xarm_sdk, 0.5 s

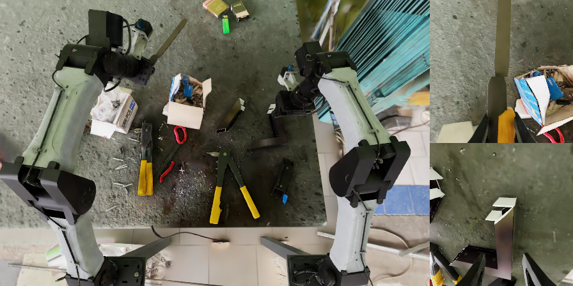R 464 -217 67, -5 21 -98, 12 -97 -22, 45. L 564 195 170, 50 -24 -83, -47 -88 -3, 26. Camera 157 3 751, 29 0 -96, -1 -100 0
right.set_servo_cartesian([464.2, -216.8, 67.1, -167.5, 1.1, 7.4])
right.set_gripper_position(403)
left.set_servo_cartesian([563.7, 194.6, 169.9, -177.9, -33.7, -29.4])
left.set_gripper_position(235)

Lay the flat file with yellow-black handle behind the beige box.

right.set_servo_cartesian([466.9, -217.8, 68.2, -168.1, 0.5, 8.3])
right.set_gripper_position(404)
left.set_servo_cartesian([597.9, 193.2, 108.0, -179.6, -33.1, -32.0])
left.set_gripper_position(0)
